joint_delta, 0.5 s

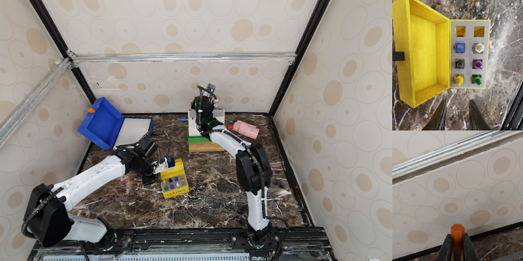R joints 28 116 95 16 33 21, 574 -104 319, 99 -8 -8, -10 -94 -32, 15. L joints -34 82 62 -54 12 37, 226 108 139, 10 -32 -94, -96 -29 -1, 27. Camera -127 -55 897, 64 -1 -77, -1 -100 0

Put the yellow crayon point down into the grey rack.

R501518490555509504485 L500500499500500500499
